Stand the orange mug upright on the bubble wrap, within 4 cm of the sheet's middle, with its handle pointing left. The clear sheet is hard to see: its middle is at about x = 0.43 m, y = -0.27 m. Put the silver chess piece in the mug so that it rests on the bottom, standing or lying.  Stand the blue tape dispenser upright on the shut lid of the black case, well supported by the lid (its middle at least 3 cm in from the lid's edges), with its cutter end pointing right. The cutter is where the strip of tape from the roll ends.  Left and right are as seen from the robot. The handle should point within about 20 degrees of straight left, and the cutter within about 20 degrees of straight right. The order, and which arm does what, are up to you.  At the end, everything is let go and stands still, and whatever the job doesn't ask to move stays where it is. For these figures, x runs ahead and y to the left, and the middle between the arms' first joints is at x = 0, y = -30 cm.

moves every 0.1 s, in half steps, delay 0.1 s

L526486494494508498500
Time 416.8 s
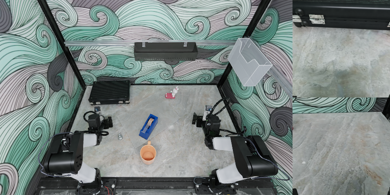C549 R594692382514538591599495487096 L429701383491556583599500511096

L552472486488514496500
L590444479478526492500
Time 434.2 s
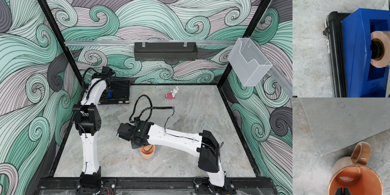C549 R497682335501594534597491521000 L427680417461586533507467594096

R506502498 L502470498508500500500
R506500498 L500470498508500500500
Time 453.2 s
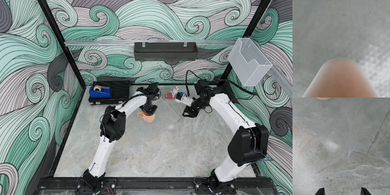C549 R560673373466592521553501585037 L507701391510598515583500444024

L484402478
L478378468
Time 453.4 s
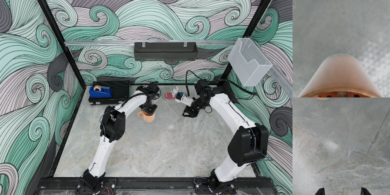C549 R560673373466592521553501585037 L507697390509598515583500444024

L472390460
L472398458
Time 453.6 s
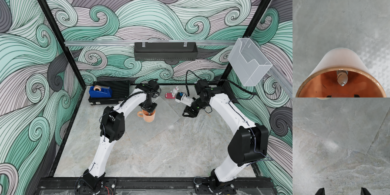C549 R560673373466592521553501585037 L505691388508599513583500444024

L480420470504500496500
L486444480504500496500
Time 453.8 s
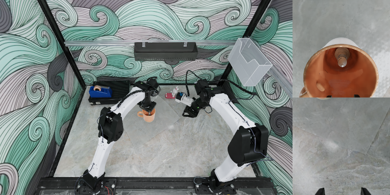C549 R560673373466592521553501585037 L504686386509599513583500444024

L492466488
L496472492
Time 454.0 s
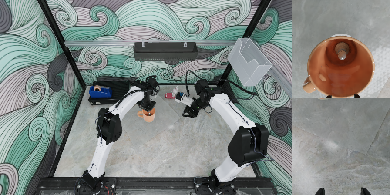C549 R560673373466592521553501585037 L503685385508599513583500444024

L496470494506500496500
L496470496506500496500
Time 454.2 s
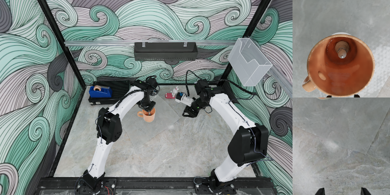C549 R560673373466592521553501585037 L503685385508599512583500444024

L498472496506500496500
L500476498506500496500
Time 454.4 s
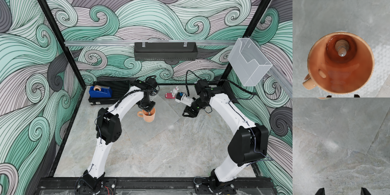C549 R560673373466592521553501585037 L503683385509599514583500444024

L500488500
hold
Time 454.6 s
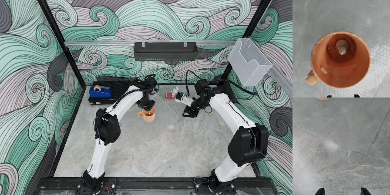C549 R560673373466592521553501585037 L503680384510598515583500444024

L502506504
L502506502
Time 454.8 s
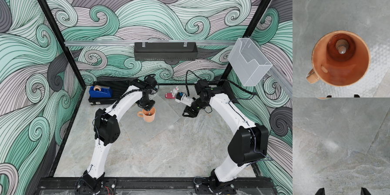C549 R560673373466592521553501585037 L503680384510598515583500444024

L502506502
L500506502
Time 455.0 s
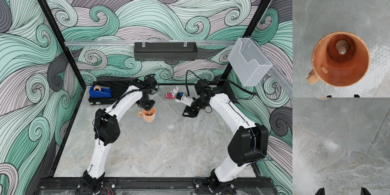C549 R560673373466592521553501585037 L503680384510598515583500444024

L500506500
L500506500
L502506500
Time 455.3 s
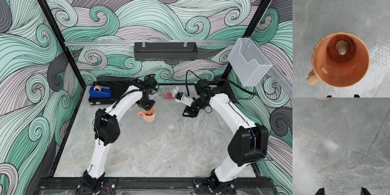C549 R560673373466592521553501585037 L503681384510598515583500444024

hold
hold
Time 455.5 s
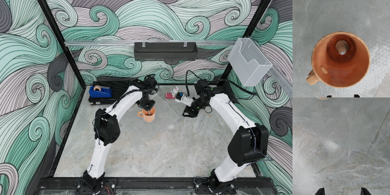C549 R560673373466592521553501585037 L503681384510598515583500444024

hold
hold
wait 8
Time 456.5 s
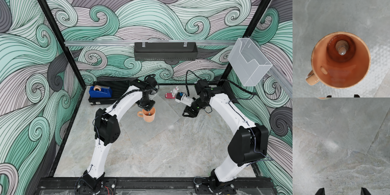C549 R560673373466592521553501585037 L503681385510598515583500444024

done
